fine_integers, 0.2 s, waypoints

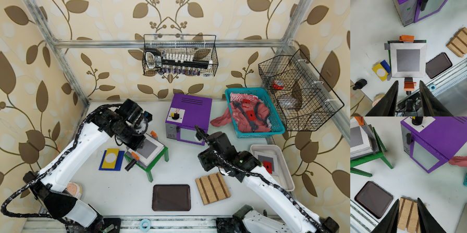R 241 -150 195, 53 34 -78, 54 -84 0, 32. L 269 119 252, 23 -17 -96, -60 -80 0, 39. Camera -123 -40 907, 63 1 -78, 0 -100 -1
24088,-14955,19480,-26827,-7875,-9465,3216,26881,11920,25233,28635,-9603,4211,3911

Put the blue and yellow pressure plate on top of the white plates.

24084,-14958,19473,-26837,-7868,-9501,3274,29521,16679,24946,28903,-7004,5074,5448
